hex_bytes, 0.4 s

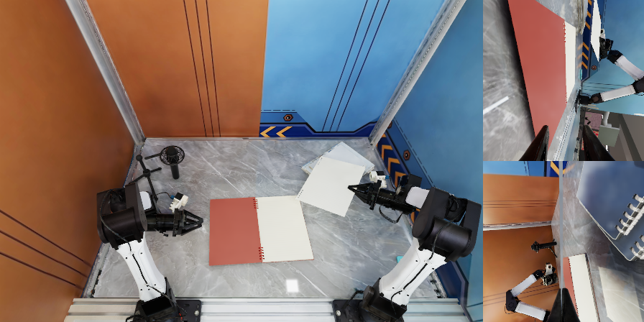R 412 777 500, -81 25 53, 21 97 -14, 1. L -158 822 384, 96 27 12, 27 -96 -1, 36. Camera 890, 0 77 63, 100 0 0

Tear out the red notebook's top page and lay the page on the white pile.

A9A7F685978D9D189CFFF80788879380F8877D69E9
